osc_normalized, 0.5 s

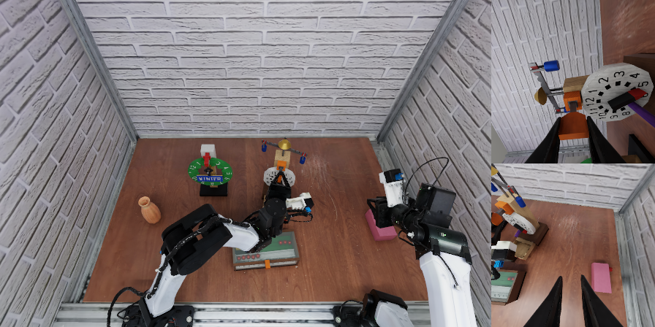R 270 -322 240, 76 16 -63, 20 -98 0, 26. L 393 -62 182, 98 -19 0, 2 13 -99, 35. Camera -108 50 896, 62 0 -79, 0 -100 0

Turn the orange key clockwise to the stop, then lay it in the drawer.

[0.000, 0.000, 0.000, 0.000, 0.000, 0.000, 0.45, -0.090, 0.015, -0.003, 0.008, 0.000, 0.011, 0.31]
